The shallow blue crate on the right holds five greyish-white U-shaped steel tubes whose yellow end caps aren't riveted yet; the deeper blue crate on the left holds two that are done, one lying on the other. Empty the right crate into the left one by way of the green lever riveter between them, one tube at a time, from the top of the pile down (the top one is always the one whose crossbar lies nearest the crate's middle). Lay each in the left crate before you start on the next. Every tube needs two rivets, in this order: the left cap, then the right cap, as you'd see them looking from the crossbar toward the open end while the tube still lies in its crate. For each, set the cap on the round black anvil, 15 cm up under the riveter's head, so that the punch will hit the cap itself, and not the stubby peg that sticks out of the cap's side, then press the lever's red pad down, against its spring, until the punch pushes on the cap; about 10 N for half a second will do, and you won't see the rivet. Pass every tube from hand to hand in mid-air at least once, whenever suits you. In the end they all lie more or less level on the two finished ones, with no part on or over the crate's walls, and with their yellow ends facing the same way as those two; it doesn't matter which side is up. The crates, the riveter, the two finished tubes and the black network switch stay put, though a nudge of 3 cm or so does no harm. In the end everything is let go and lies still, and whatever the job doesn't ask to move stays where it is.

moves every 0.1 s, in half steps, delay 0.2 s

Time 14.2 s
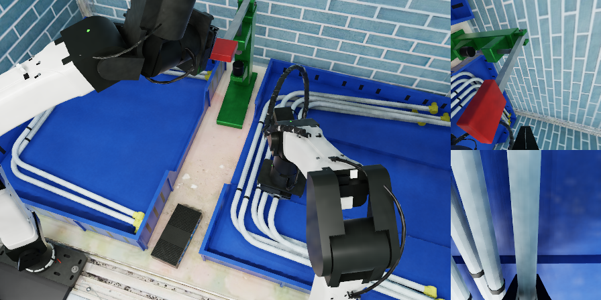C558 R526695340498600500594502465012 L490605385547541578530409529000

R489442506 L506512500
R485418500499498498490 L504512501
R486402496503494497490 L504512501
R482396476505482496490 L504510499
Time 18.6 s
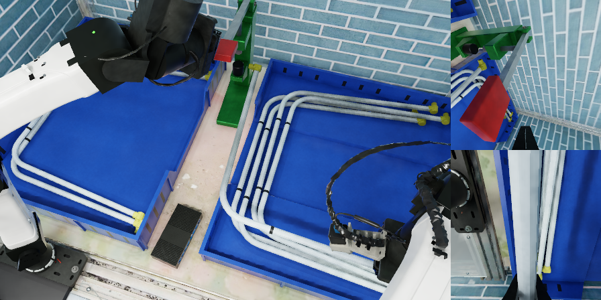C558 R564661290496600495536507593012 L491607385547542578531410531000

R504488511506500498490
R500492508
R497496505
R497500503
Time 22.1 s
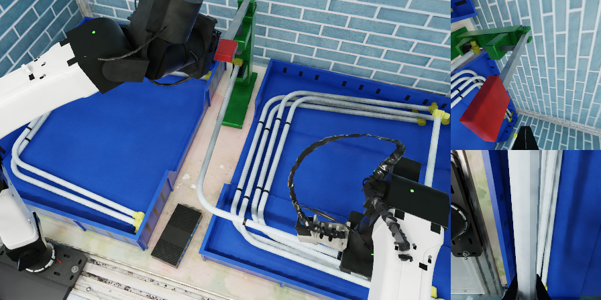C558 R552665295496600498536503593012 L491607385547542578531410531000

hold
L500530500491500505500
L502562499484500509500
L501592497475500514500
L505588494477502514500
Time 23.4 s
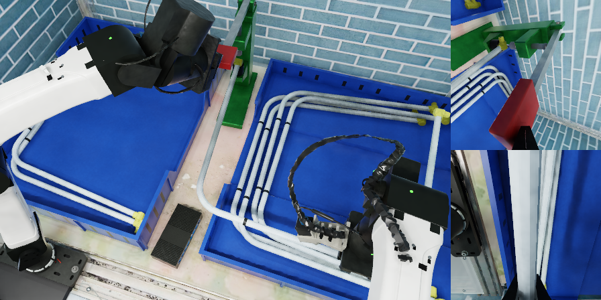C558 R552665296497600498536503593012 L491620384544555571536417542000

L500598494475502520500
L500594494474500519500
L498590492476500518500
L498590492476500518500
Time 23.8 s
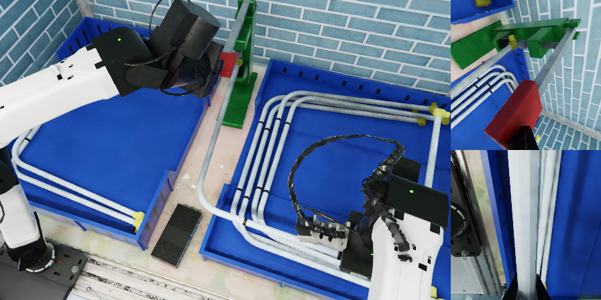C558 R552665296497600498536503593012 L492626384543560568538420547000

L498590492476502518500
L498586492478502517500
L498584492478502517500
L498578494480500517500
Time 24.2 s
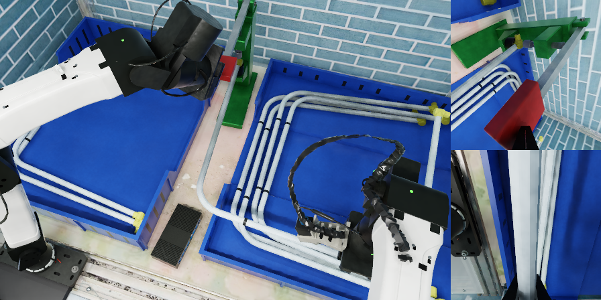C558 R552665296497600498536503593012 L492628384542562566539422549000

L498574492482500516500
L498572492482500516500
L498570494482500516500
L498564494484502516500
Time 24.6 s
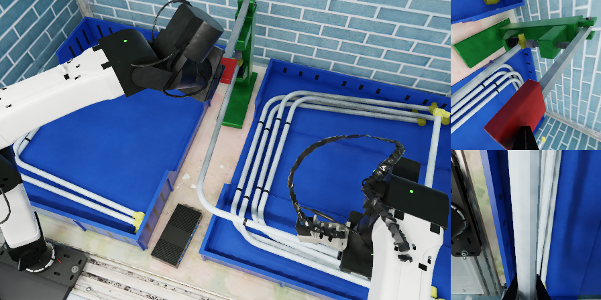C558 R552665296497600498536503593012 L492630384541564565540423550000

L498544492488502510500
L496516493495502504500
L495512491495502504500
L495512491495502504500
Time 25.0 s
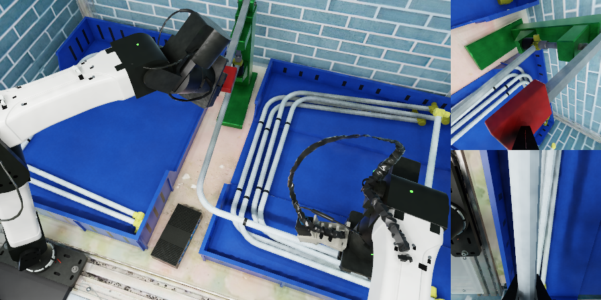C558 R552665296497600498536503593012 L492637384538569562543428554000

L495534491486502509500
L495550491479502513500
L494564489474502517500
L494564489476502518500
L493574490477502520500
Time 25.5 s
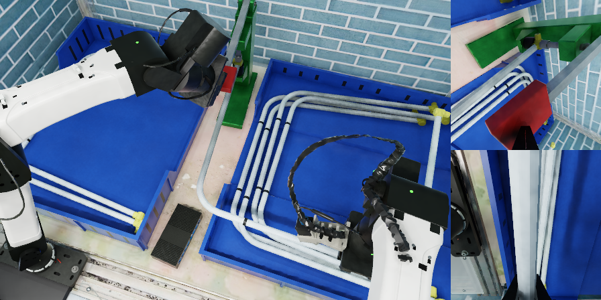C558 R552665296497600498536503593012 L492637384538571560543429556000

L493582490475502520500
L493588490474502523500
L493594490474502523500
L492602488472502525500
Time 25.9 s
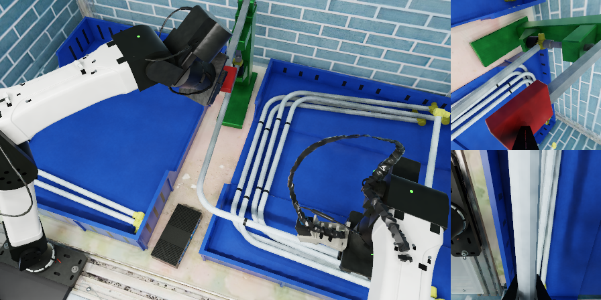C558 R552665296497600498536503593012 L492637384537573558543431558000

L490606488472504525500
L490612488470504526500
L489616487470504526500
L489614487471502528500
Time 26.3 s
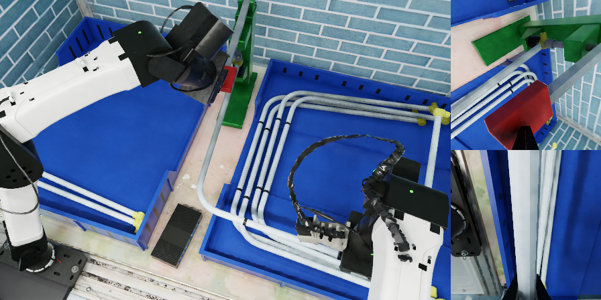C558 R552665296497600498536503593012 L492637385537574556544433560000

L489614487473502527500
L490614488473502527500
L489614487475502527500
L489614487475502527500
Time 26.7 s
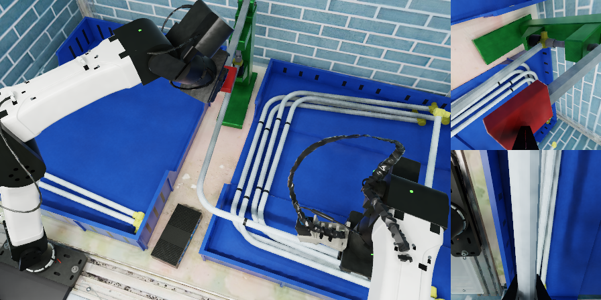C558 R552665296497600498536503593012 L492637385537575555543434561000

L489614487475504527500
L489614487475504527500
L489614487475504527500
L489604487479502526500
L489592487482502522500
L488564489493502517500
L489536491502502512500
L491506490511502507500
L491476492520502504500
L489454497525500500500
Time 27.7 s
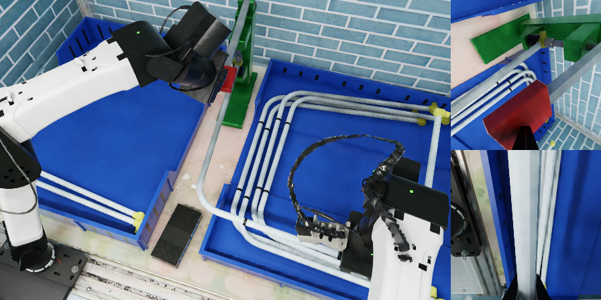C558 R552665296497600498536503593012 L492637385539573556542432560000

L488424495532500494500
L487396493536500489500
L487372493540498481500
R497488499 L483356486541498479500
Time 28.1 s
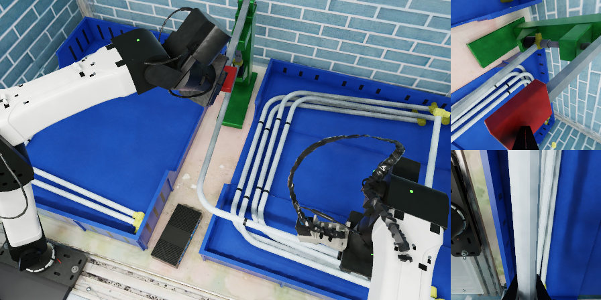C558 R552665296497600498536503593012 L492637384538571559544430556000

R496474499 L478358477541498479500
R496470501 L478382477535498485500
R478468511 L460406473523498493500
R459472523503502501490 L443424472513496502500
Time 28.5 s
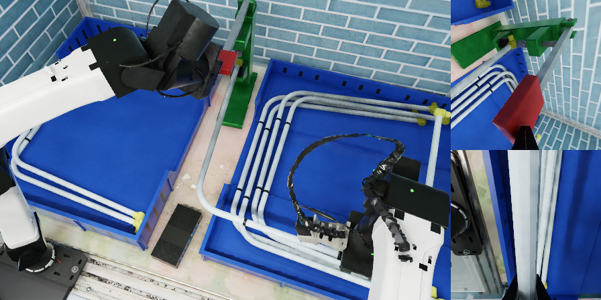C558 R552664295497600497536503593012 L491622382543558569539419544000

R435476533505506503490 L421448468504498513540
R424480539506512505490 L409458466498498521540
R439484538509516503490 L422452472500500515537
R437488545510520505490 L423456476498500515513
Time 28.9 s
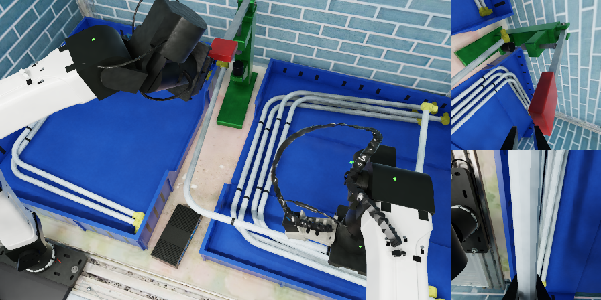C558 R545661296499600494533506594012 L485619377540561569544421544026

R428490550513522507490 L424462478497502516507
R418492553513522507490 L423468480495502516500
R409494558515522508490 L419474482495502516500
R406494561516524510490 L421478483492500515500
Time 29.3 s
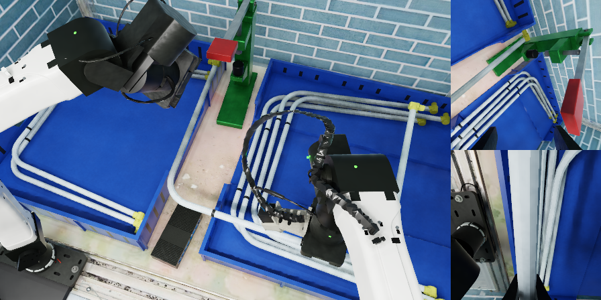C558 R535660299500600492537507593012 L475622373530571564555432549051

R401496565516524512490 L421484483492500515500
R422494558516522512490 L439480486495500510500
R417496557516520512490 L441486487495502510500
R412496559516520512490 L439494486492500513500
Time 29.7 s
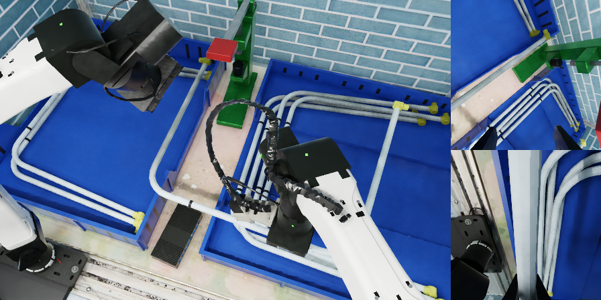C558 R523661303502600491541507591012 L465626371520580557562445555051

R398498562516518510490 L429504487490500516500
R417498556516514512490 L442498489493500513500
R414500554516516512490 L441504487492500513500
R411500555516518512490 L442506489489500512500
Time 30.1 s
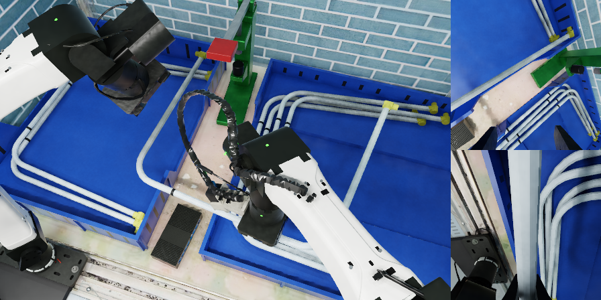C558 R512662307503600492546506588012 L457630370511586550566456561051

R397500558516516510490 L434518489486498515500
R414502552514514510490 L445508490491500511500
R414502552516514512490 L448508487491500511500
R412502555518516511490 L448510487491500511500
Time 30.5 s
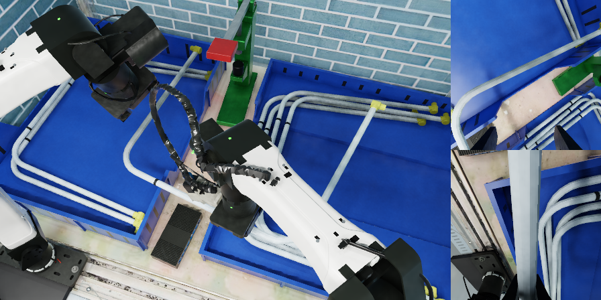C558 R501663311503600492551505586012 L448637369501591540568470566051

R398504557518516509490 L439518488488498514500
R413504550516512510490 L449508491491500511500
R416506552518514509490 L451510490491500511500
R414506554519514509490 L450516488490500514500
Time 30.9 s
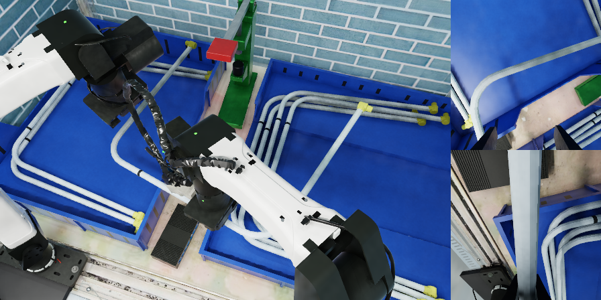C558 R490665315503600494556503583012 L441643368492595531569483570051

R403508558521516506490 L441530487485500517500
R402516560521514502490 L439536488483500518500
R402522562525516500490 L439542488483500520500
R421516556525514500490 L451532490486502517500
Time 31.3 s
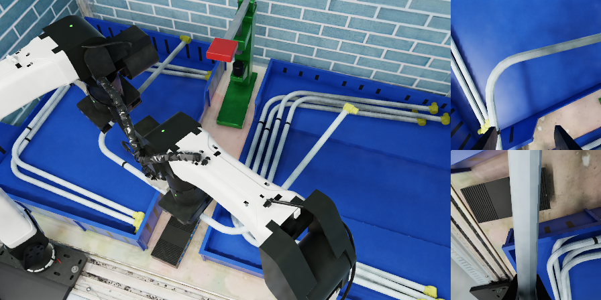C558 R478668319504600496560501580012 L434650367483596522568495573051

R434514556527514498490 L457538490488502516500
R443510553529512497490 L461540496492504513500
R455506550527510498490 L468536499493504513500
R472502538523506499490 L478530505498504507500
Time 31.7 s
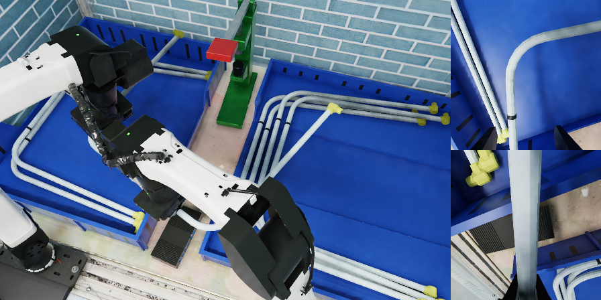C558 R467673324507600501564495577012 L426658364474596511567510574051

R481494533518504503490 L489526512503504503500
R485488532518502505490 L488526510504504505500
R484488530516502505490 L493516511503504503500
R484490530516500505490 L495512512505504503500
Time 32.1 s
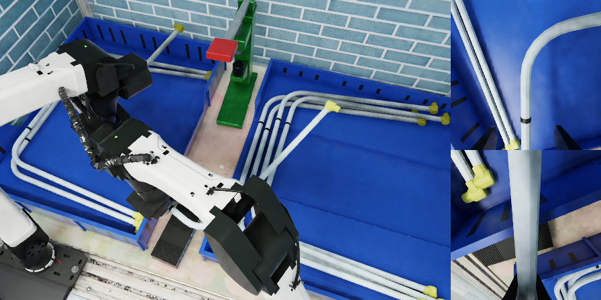C558 R464675326510599504566490575012 L422665363470595506566516573051

R484490530514500506490 L493510513505502503500
R485490526514500504490 L490512509505502503500
R488494521509500503490 L490510509506502505500
R493498513507500502490 L492506509506504505500
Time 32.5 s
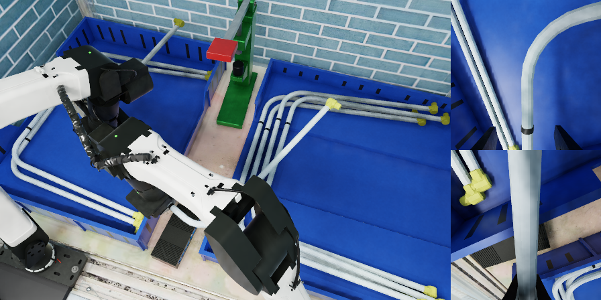C558 R464674327510599507566488574012 L422668363470595506566517573051

R497504503 L493506511506504505500
R499504498 L493506511506504505500
R501506496 L492504509504504505460
R503504495 L492498509506502505460
